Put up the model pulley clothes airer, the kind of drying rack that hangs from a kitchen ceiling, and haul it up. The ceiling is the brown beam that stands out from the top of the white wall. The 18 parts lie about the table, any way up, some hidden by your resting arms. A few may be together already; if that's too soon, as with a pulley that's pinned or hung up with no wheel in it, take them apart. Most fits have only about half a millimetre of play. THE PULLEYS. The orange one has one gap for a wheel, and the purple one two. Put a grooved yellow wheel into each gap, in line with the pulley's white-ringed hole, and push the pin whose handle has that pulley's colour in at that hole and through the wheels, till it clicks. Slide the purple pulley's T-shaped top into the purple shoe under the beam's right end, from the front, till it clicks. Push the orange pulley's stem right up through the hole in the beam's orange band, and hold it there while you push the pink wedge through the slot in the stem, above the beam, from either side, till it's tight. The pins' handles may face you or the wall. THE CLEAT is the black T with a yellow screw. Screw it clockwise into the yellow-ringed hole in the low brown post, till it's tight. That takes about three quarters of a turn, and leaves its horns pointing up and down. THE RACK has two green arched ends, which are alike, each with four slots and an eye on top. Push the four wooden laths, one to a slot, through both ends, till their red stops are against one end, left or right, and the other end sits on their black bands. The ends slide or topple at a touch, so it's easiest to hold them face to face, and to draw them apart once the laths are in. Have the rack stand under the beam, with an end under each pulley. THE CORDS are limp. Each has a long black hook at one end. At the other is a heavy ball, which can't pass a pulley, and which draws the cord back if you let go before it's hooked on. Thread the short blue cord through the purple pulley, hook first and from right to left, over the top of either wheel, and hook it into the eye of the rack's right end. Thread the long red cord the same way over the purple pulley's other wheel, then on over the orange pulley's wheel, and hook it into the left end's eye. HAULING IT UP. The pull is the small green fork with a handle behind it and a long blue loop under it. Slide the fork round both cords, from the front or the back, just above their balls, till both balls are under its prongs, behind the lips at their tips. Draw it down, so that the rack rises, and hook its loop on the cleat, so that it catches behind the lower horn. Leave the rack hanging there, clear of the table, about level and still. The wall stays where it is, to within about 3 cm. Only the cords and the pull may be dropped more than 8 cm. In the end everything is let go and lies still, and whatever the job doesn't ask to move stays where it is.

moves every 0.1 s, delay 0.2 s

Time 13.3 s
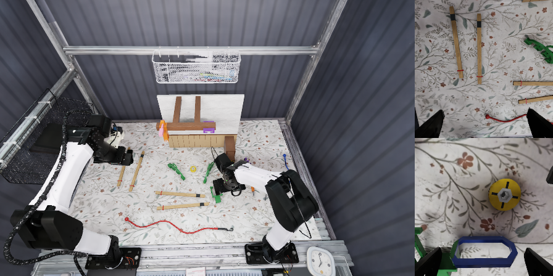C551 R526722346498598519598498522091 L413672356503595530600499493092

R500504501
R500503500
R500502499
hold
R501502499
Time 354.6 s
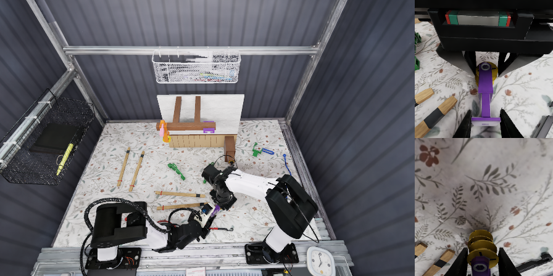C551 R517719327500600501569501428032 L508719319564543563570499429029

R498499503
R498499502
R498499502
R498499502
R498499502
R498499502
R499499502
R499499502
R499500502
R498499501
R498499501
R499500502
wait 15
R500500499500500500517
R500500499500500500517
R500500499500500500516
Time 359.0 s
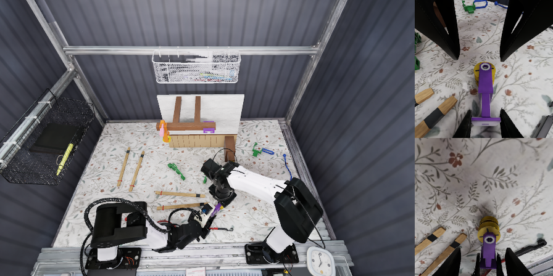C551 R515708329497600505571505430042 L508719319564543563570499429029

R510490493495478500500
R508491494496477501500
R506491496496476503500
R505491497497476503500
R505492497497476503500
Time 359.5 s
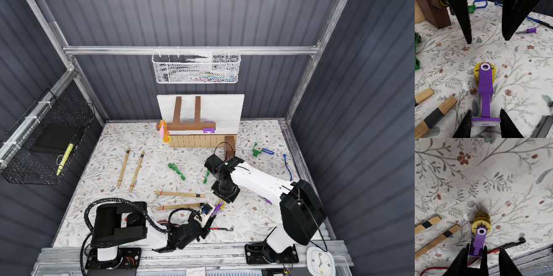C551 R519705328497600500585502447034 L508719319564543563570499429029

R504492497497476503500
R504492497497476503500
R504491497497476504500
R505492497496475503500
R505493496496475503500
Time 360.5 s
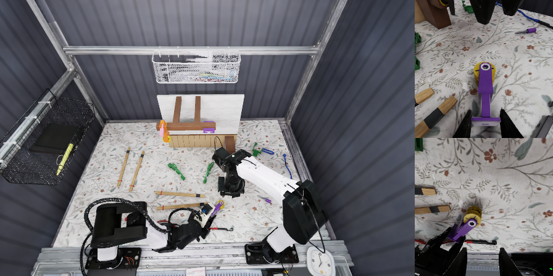C551 R523701329494600493600506498034 L508719319564543563570499429029

R504497495494476502500
R505498494494476502500
R505498494494476502500
R505498495494476502500
R505498495494476502500
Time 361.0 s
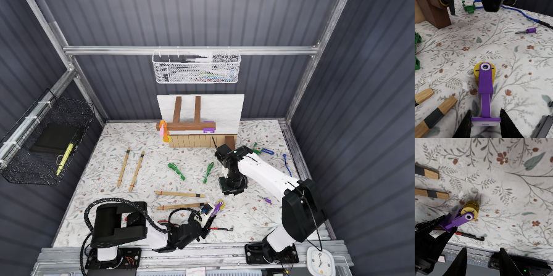C551 R525699329494599489597508522034 L508719319564543563570499429029

R505498495493476502500
R506498494493476503500
R507497494494476503500
R509498494495477503500
R511498494495477504500
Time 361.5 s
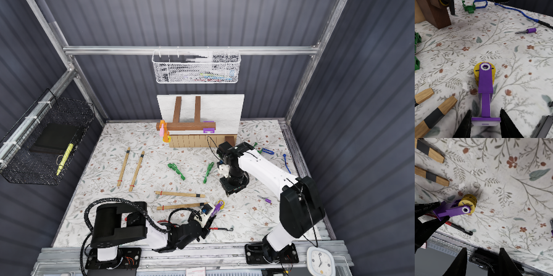C551 R528698330496599485586511549034 L508719319564543563570499429029

R513499495496478505500
R515499495497479506500
R517500494499480507500
R520501492500481509500
R523504491502483510500
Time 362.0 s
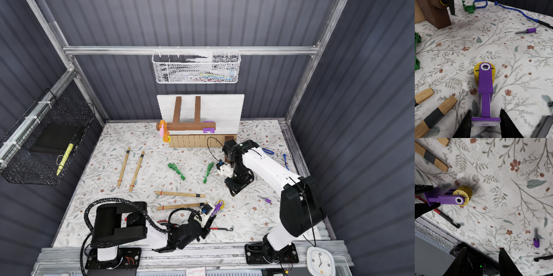C551 R532698331495599484573514566034 L508719319564543563570499429029

R523506493505485511500
R521508493507487511500
R517508494508489510500
R513508496508491510500
R506507497506492508500
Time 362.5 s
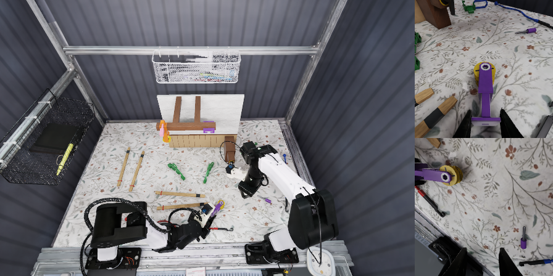C551 R543699330489599489562516577034 L508719319564543563570499429029

R504506498505494507500
R502505498504495507500
R504505497503496507500
R504505497502497507500
R503505496502497507500
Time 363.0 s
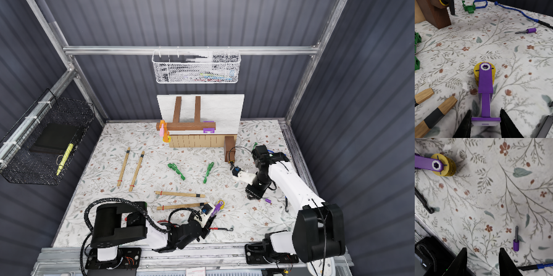C551 R549701330483599498558512581034 L508719319564543563570499429029

R502505496502497507500
R500504496502497506500
R497503496501497505500
R495503496500497505500
R495503495499497504500
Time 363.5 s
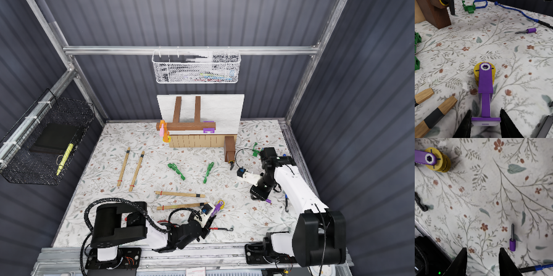C551 R552702330480598501556510582034 L508719319564543563570499429029

R495503495498498504500
R495503495498498504500
R496502495498499503500
R497501496
R498501498
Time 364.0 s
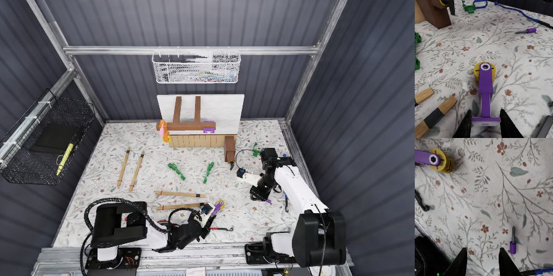C551 R551702329477597501554512583034 L508719319564543563570499429029

hold
hold
R509503499503500503500
R517505499506500505500
R523506500508499507500
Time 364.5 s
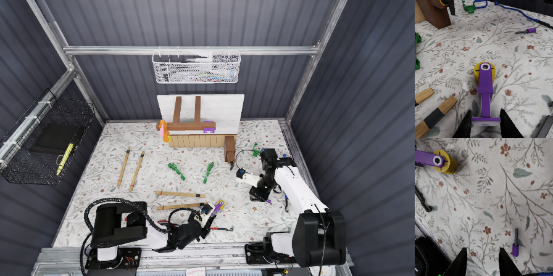C551 R551703329476597500554513583034 L508719319564543563570499429029

R522504503511497508500
R519504505511495508500
R518505505512494508500
R517504505512494508500
R518504505512494508500
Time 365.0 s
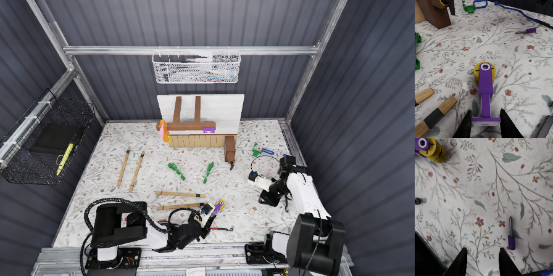C551 R561706327467594510556512582034 L508719319564543563570499429029

R518505504511494508500
R517506504510493509500
R516507503509493509500
R516507503509493510500
R517508504510494510500
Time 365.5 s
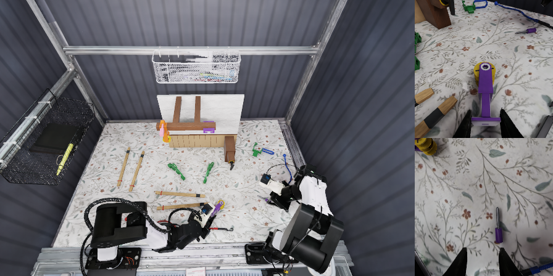C551 R570708328457588520554507584034 L508719319564543563570499429029

R518507504511495509500
R515509506512496507500
R511509508512496505500
R507510508510496505500
R503509505507497504500
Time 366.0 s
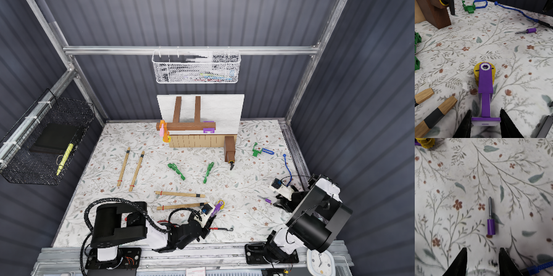C551 R577713328448581527552505585034 L508719319564543563570499429029

R499508503504498503500
R495507503502499503500
R494508503
R493509502499500503500
R492509502499500503500
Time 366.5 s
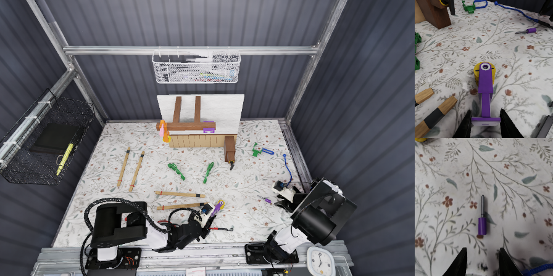C551 R579716330446578533550498587034 L508719319564543563570499429029

R492507501499500503500
R494505501498501503500
R496503500497501503500
R496502500497501503500
R495501499497501504500
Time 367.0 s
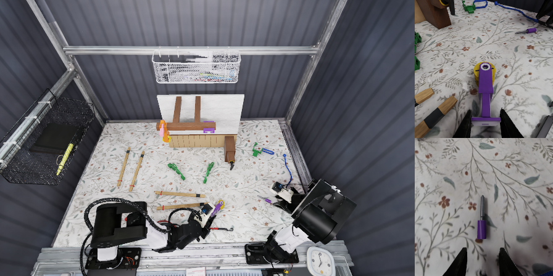C551 R578718330446578533549497587034 L508719319564543563570499429029

R495501499497501504500
R496501499498501503500
R497500499
R498499500
R498499499
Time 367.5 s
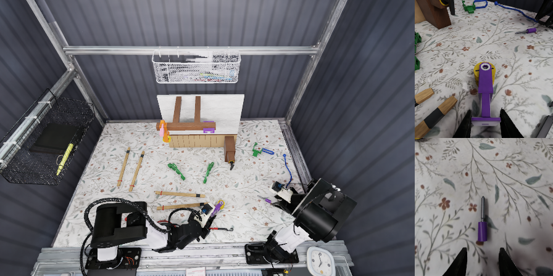C551 R577719330445577532550499587034 L508719319564543563570499429029

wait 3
R497503500
R495506502
R493509503
R494511505
R497510506
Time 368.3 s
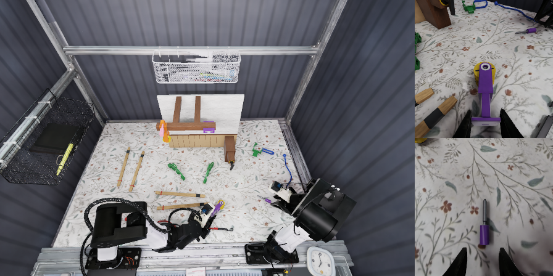C551 R575720330443576531549502587034 L508719319564543563570499429029

R499509507
R499509508
R499509508
R500507507
R502506506
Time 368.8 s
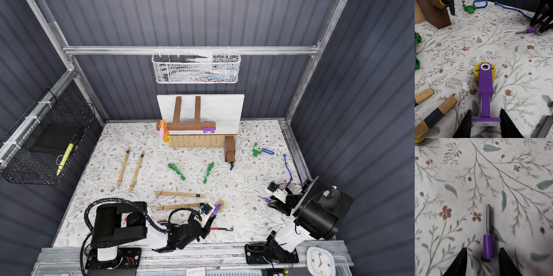C551 R572723331443576530549503587034 L508719319564543563570499429029

R502506506
R501505505
R501504505
R502503504
R503502504
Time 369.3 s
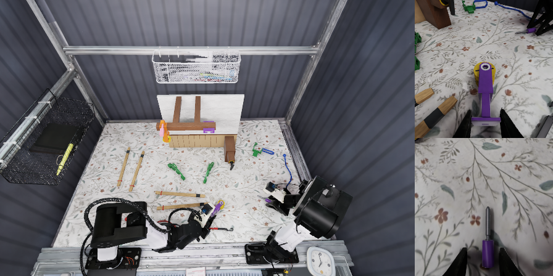C551 R572724332443576530550502587034 L508719319564543563570499429029

R503502503
R503502503
R502502503
R502501502
hold
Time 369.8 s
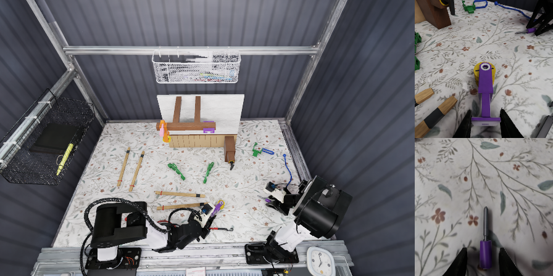C551 R572724332444577531550501587034 L508719319564543563570499429029

hold
hold
hold
R500500500500500500467 L500500500500500500490
R500500500500500500467
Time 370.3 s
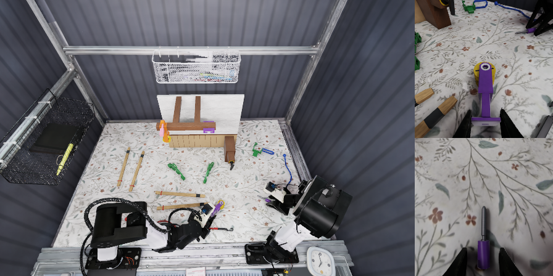C551 R572725333444577532550500587034 L508719319564543563570499429029

R500500500500500500487
R500500500500500500488
R500500500500500500488
R500500500500500500488
R500487500
R500473500
R493458503493505505490
R487447507486510509490
R477454506477516514490
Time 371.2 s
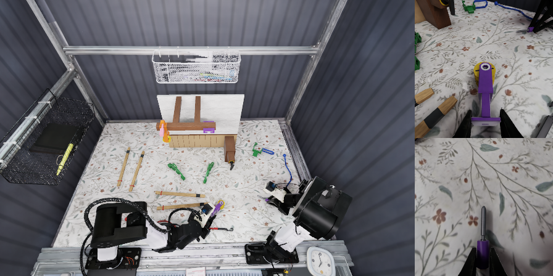C551 R572720333444577532551501586013 L508719319564543563570499429028

R470465501471520517490
R467476498466523518490
R469479499465525516490
R471480502465525514490
R472481503464526513490
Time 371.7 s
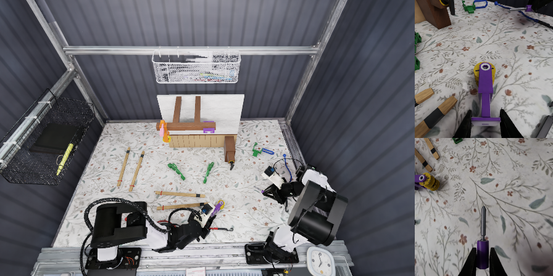C551 R564709336438575522561530573013 L508719319564543563570499429028

R471482502463525511490
R471482501463525510490
R471482500463525508490
R471482499462525506490
R471482498462524505490
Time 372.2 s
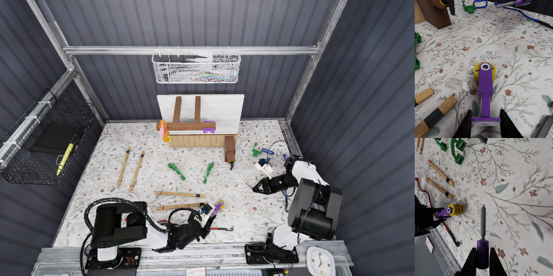C551 R552704337432573508570562535013 L508719319564543563570499429028

R471482498462523503490
R471483496462523501490
R471483495462523500490
R471482493462523498490
R472482493462522497490
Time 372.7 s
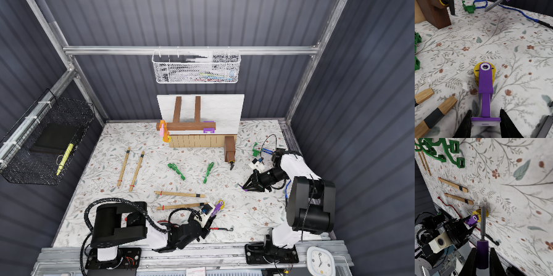C551 R539698336429570491570569481013 L508719319564543563570499429028

R472482492462522495490
R472482491462521494490
R472483489462521492490
R473484488462521490490
R474488487463520488490
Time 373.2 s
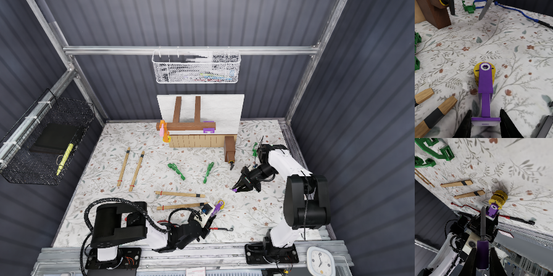C551 R528694333429567478565549442013 L508719319564543563570499429028

R474491486463520487490
R480504489470516488490
R486515492477514490490
R493521497487509494490
R496524500494506497490
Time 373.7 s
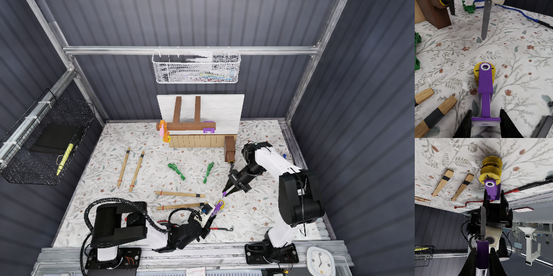C551 R518694328433564463553507416013 L508719319564543563570499429028

R498516503499503499490
R498508504
R498502504
R498500502
hold
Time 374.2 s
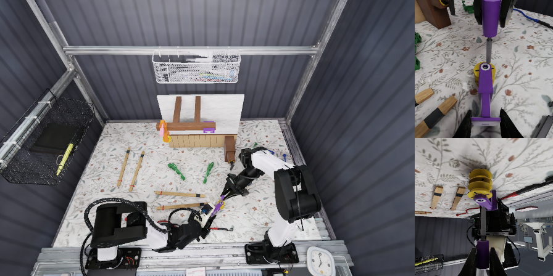C551 R517700327432563462548500413013 L508719319564543563570499429028

hold
hold
hold
hold
hold
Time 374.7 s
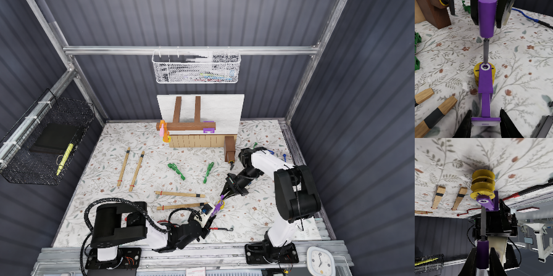C551 R517700327432563463549500413013 L508719319564543563570499429028

R502500500
R503501501501500501490
R503502501
R503503501
R502503501
R501503502
R501502502
R501502502
R501502502
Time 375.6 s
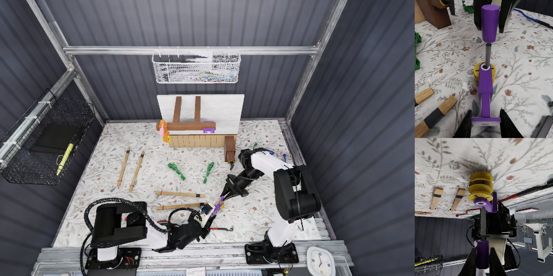C551 R517701327432563463549501413013 L508719319564543563570499429028

R502501501
R502501501
R501501501
R501502500
R500502500
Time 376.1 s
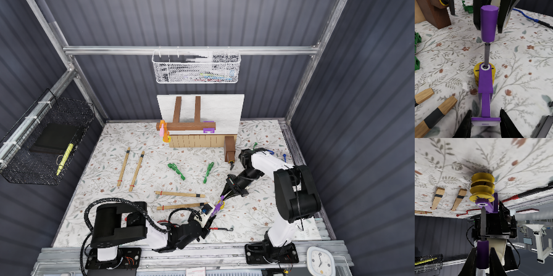C551 R517701327432563463549502413013 L508719319564543563570499429028

R500503500
R500503501
R500503500
R500503500
R500502500
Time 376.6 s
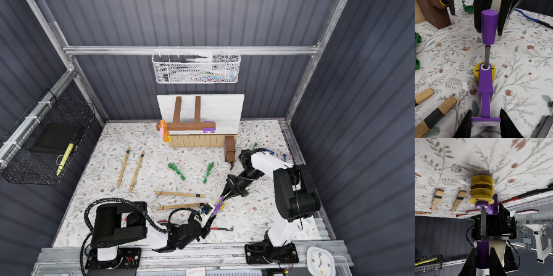C551 R517702327432563463549501413013 L508719319564543563570499429028

R500503500
R500503500
R500503500
R500502500
R500502499
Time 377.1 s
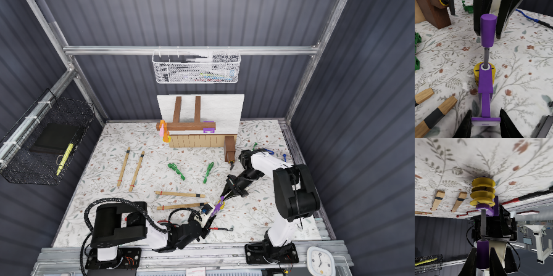C551 R517703327432563463549502413013 L508719319564543563570499429028

hold
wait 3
R500502500
R499504500499500501490
R499505500
R499506500
